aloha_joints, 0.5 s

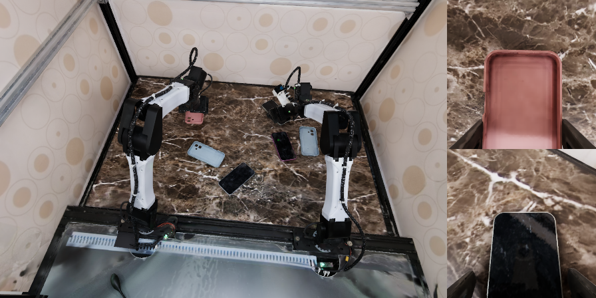R joints 8 137 99 -14 -21 -24, 574 -161 18, 53 44 -73, 63 -77 -1, 94. L joints -14 116 92 -41 -10 -17, 476 205 97, 45 6 -89, 8 -100 -2, 73. Camera -194 33 858, 53 4 -84, 9 -100 2
[-0.253, 2.032, 1.610, -0.718, -0.176, -0.303, 0.78, 0.141, 2.389, 1.735, -0.238, -0.363, -0.412, 0.99]

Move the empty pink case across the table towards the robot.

[-0.362, 1.774, 1.300, -0.690, -0.275, -0.536, 0.59, 0.139, 2.390, 1.735, -0.237, -0.363, -0.412, 1.00]
